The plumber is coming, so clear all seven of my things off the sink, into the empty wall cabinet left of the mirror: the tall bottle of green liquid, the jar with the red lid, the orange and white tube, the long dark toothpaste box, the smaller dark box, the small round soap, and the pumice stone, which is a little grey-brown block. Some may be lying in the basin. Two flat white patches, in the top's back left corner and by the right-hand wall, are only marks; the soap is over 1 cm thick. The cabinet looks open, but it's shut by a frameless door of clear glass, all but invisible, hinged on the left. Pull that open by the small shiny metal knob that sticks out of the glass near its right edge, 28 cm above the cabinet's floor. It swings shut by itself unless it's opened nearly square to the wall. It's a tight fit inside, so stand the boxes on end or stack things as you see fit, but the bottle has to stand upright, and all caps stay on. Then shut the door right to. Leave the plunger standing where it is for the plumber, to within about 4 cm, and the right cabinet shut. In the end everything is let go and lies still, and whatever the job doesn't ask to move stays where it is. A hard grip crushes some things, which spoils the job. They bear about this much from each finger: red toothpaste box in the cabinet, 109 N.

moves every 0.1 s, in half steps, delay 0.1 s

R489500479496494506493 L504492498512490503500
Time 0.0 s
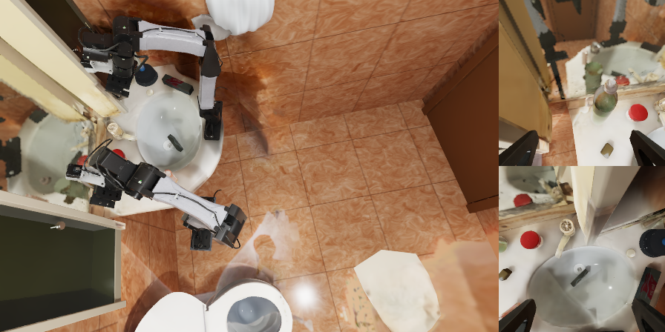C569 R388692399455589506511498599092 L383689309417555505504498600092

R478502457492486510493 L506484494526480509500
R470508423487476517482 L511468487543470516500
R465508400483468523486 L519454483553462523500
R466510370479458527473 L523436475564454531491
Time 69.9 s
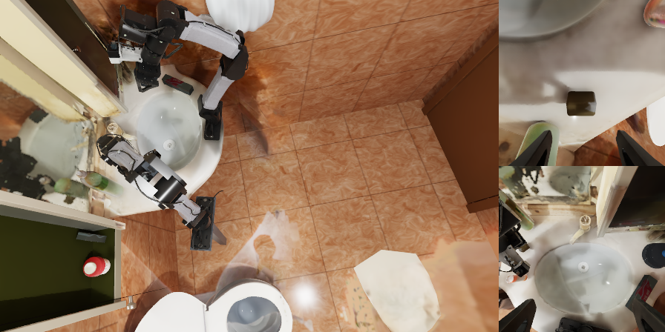C569 R409681398441580490484501599092 L391749329490598485574498433065

L476566493
L479566489502500502500
L477558489
L479546489504498504500
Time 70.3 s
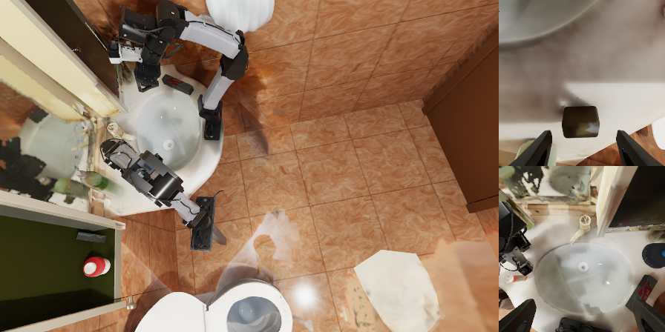C569 R409681398441580490484501599092 L391758328491598484573496432065

L487542489504498502500
L488530491502498502495
L490520494504498504495
L490514496504498504490
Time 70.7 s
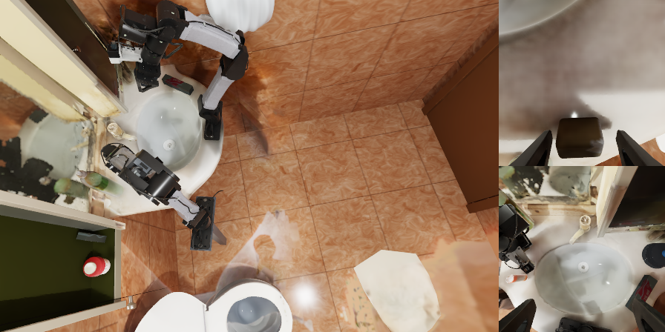C569 R409681398441580490484501599092 L390762326491598483573495432063

L492512496504498504490
L492510496504498504490
L492510496504498504490
L494508496502498502490
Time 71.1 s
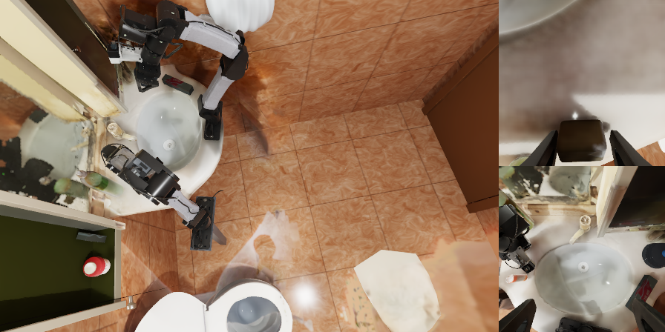C569 R409681398441580490484501599092 L389763326491598484573496432048

L494504500502498502490
L498502502502500502490
L500502502502500500490
L502502500500500498490
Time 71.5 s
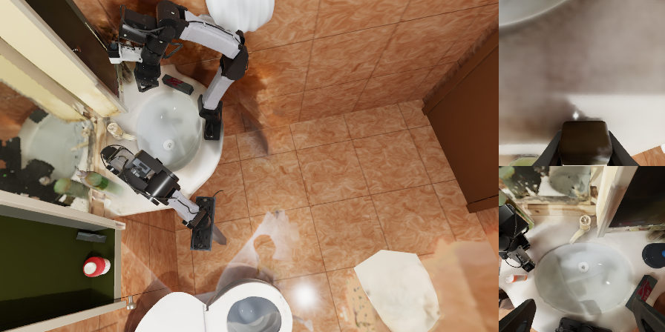C569 R409681398441580490484501599092 L389763326489598485573497432038

L502500500500500498495
L502500498500500500495
L504484498500494498495
L504470500502490498505
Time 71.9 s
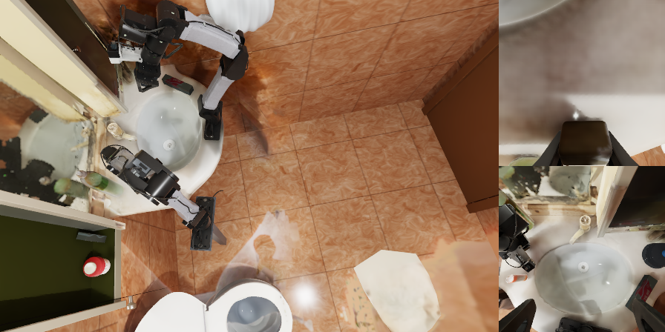C569 R409681398441580490484501599092 L389763326489598485573497432037

L510452492508474504500
L515432483514458509500
L521410473525442517500
L532402460531432519500
L543408446533424516500
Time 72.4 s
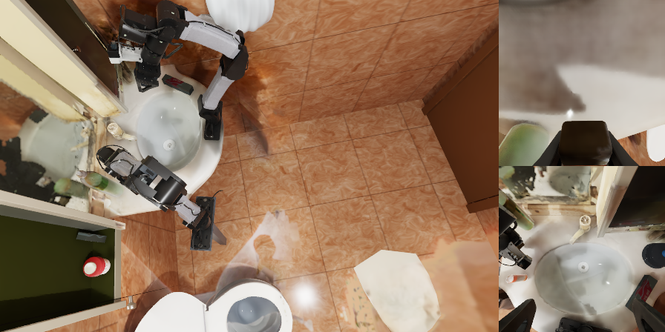C569 R409681398441580490484501599092 L388755323484598490584509446037

L545412442537422516500
L545418440539420518500
L545420440541420520500
L543424440541422522500
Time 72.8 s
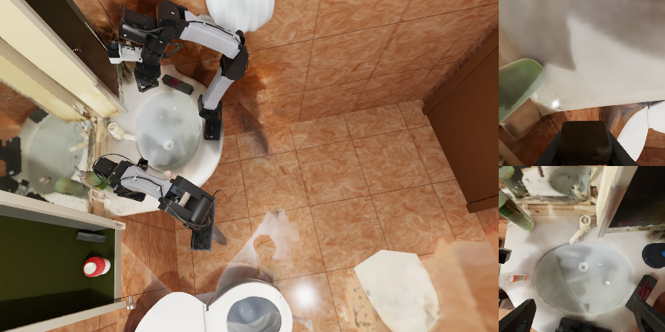C569 R409681398441580490484501599092 L392741313471596499595528484037

L541426442543424524500
L537430442543424528500
L533432444546426532500
L527434447546426536500
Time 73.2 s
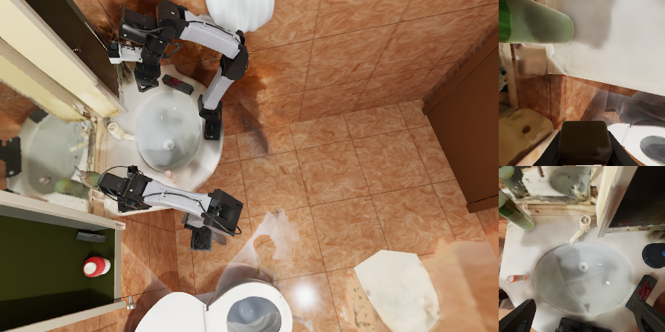C569 R409681398441580490484501599092 L397729301455589502586543527037

L521434447546428538500
L511434447544430542500
L503434448544430546500
L493432448545432552500
